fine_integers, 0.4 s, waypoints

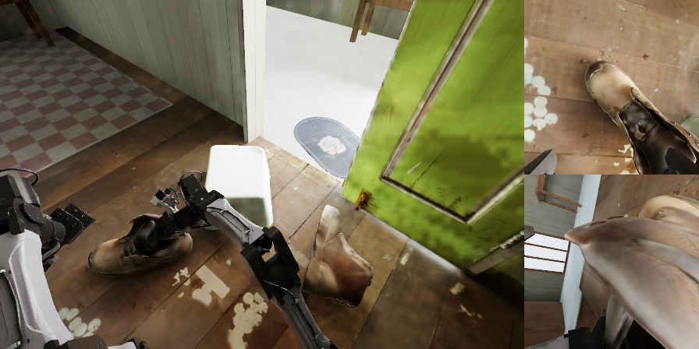R 299 248 190, -40 85 -34, 46 -13 -88, 14. L 239 401 297, 36 25 -90, 84 -51 19, 92. Camera -47 -63 859, 67 -1 -75, 0 -100 1
29943,24753,19016,-17632,-7558,451,1373,23867,40061,29684,-26086,-15408,-6959,9189

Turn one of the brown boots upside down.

25070,23428,15150,-17873,-9245,-2298,0,23869,40059,29688,-26088,-15404,-6964,9195
